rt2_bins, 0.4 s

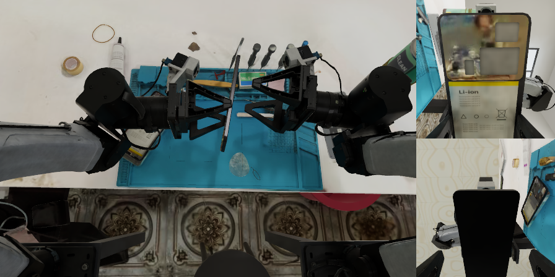R 295 -102 167, 18 98 -1, -2 0 -100, 94. L 266 -44 167, -1 -100 -1, 2 -1 100, 68. Camera 93 -18 587, 29 0 -96, -1 -100 0

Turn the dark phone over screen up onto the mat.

0 131 140 126 128 128 128 0 128 128 128 128 128 127 105
